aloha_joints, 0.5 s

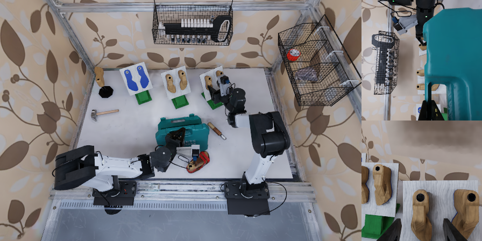R joints 9 107 47 52 -20 -3, 488 -170 174, 87 48 -12, 49 -87 0, 52. L joints -75 82 29 46 -46 79, 218 -14 208, 88 -46 -11, -14 -4 -99, 7. Camera -122 -27 947, 47 3 -88, 1 -100 -2
[-1.301, 1.437, 0.498, 0.796, -0.805, 1.374, 0.07, 0.157, 1.868, 0.827, 0.909, -0.345, -0.054, 0.55]

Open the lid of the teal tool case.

[-1.398, 1.557, 0.429, 1.107, -0.918, 1.569, 0.00, 0.157, 1.868, 0.827, 0.909, -0.345, -0.054, 0.56]
